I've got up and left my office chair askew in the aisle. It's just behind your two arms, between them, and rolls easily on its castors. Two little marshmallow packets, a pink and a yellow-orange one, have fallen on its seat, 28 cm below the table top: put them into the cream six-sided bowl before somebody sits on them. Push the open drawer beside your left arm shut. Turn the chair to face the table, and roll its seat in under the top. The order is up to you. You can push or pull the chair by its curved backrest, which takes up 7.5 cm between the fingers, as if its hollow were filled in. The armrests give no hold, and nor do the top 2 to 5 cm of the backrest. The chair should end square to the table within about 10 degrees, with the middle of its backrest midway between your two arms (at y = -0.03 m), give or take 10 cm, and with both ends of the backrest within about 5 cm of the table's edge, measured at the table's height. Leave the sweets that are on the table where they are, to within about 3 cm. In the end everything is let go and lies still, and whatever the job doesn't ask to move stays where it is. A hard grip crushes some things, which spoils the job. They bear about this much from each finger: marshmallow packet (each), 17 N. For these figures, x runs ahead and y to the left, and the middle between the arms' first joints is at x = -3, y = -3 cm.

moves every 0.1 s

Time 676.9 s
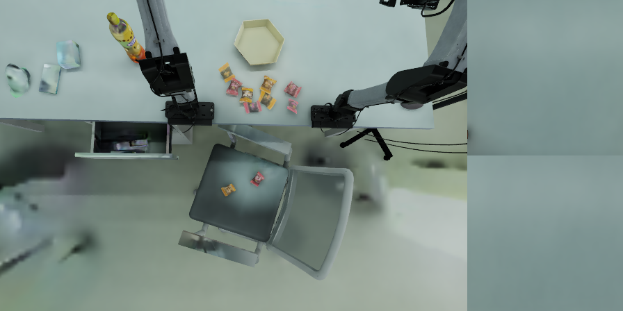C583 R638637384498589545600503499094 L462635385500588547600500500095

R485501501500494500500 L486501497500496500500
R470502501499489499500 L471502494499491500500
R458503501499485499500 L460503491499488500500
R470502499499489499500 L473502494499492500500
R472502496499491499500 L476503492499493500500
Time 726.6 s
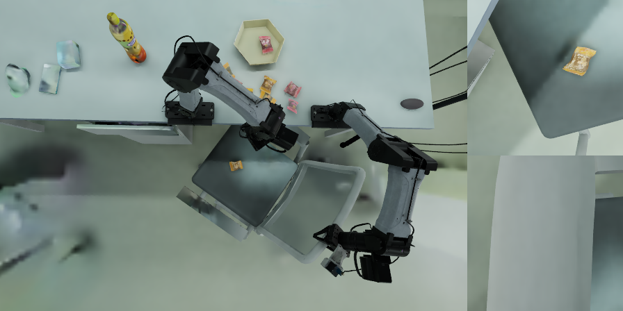C583 R592687187454587481430478568035 L534693283497600503555504416059

L495523475499508497500
L493530472500510498500
L495523474500508498500
L498524477499507497500
L498527478498507496500
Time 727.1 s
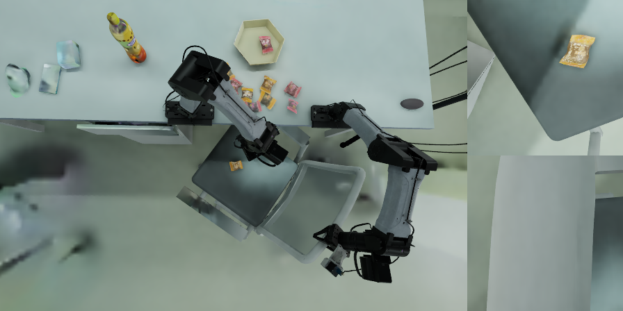C583 R592687187454587481430478568035 L530704275497600504544505410059

L494534477499508497500
L496528480499507497500
L499528480498507496500
L501530480497507496500
L499537479498509496500
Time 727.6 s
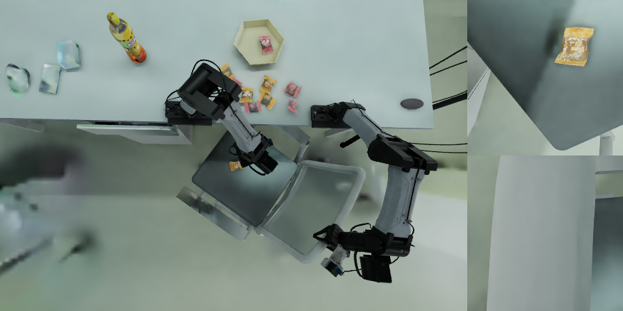C583 R592687187454587481430478568035 L527718269497600504535505406059

L499530483498508497500
L501530483498508496500
L504531483497508496500
L502538482498509496500
L501531486498508497500
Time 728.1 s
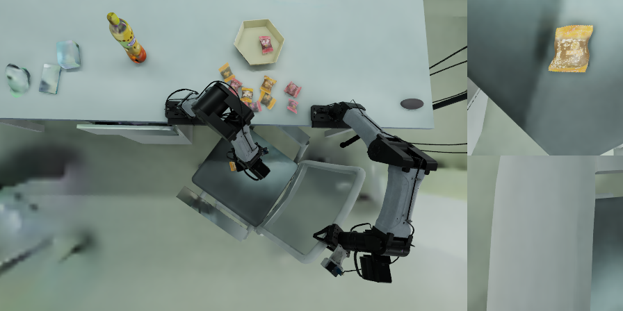C583 R592687187454587481430478568035 L525733265496600505525505403059

L502531486498508497500
L505533486497508496500
L504539486498508497500
L504531487498507497500
L506525486497507496500
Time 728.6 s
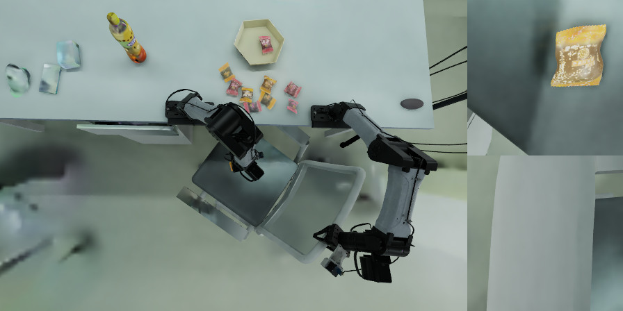C583 R592687187454587481430478568035 L523748264495600506518507402059

L510519483496506495500
L510518483496506495500
L508517485497505496500
L507513487497505496500
L506510488498504497500
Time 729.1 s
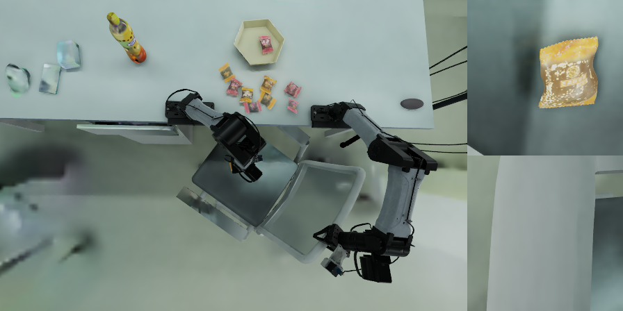C583 R592687187454587481430478568035 L524756262497600504513504401059

L506508489498504497500
L505507489498504497500
L504507490499504498500
L503507491499503498500
L504505491499503498500
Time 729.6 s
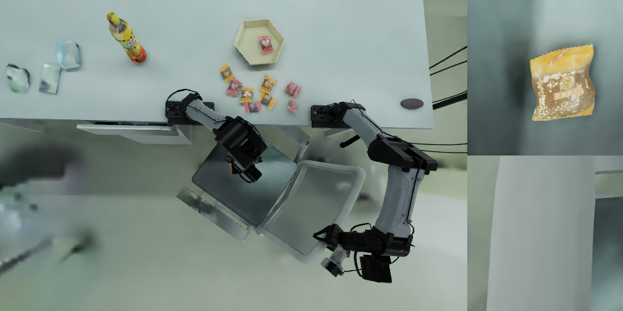C583 R592687187454587481430478568035 L525759261498600503511504401059

L503502492499502498500
L503500492499502498500
L503499492
L503499492
L503499493
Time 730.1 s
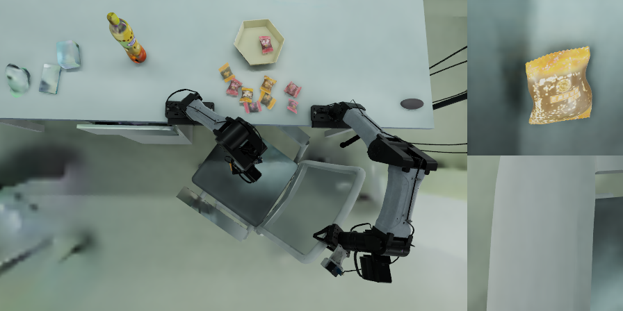C583 R592687187454587481430478568035 L525760260499600503510503401059

L502500494
L501500498
hold
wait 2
L506514498500498499500
L511527495499495498500
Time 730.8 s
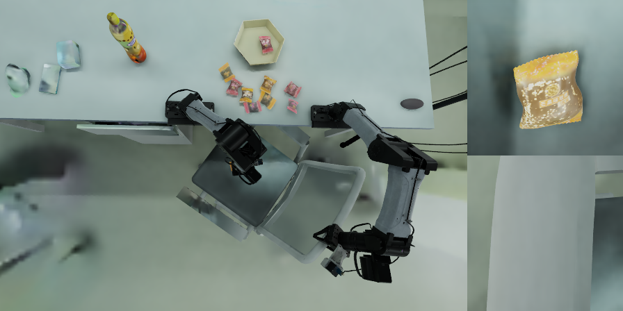C583 R592687187454587481430478568035 L526762259500600502509502400059

L510539496499495498500
L507540499499495499500
L504535500499495499500
L504529499499496499500
L505521499499496499495
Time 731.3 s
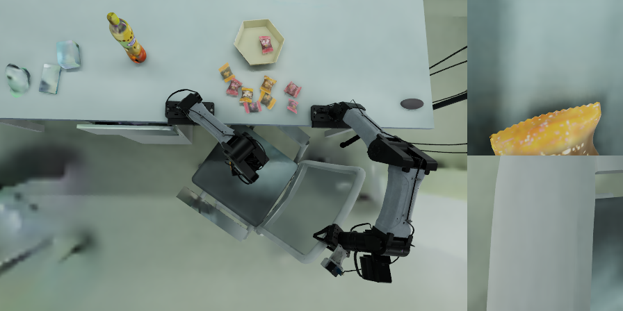C583 R592687187454587481430478568035 L526778259499600503511503401059

L505516499499497499495
L504508500499497499495
L503503501499497499495
L502500502500497500495
L502500502500497500495
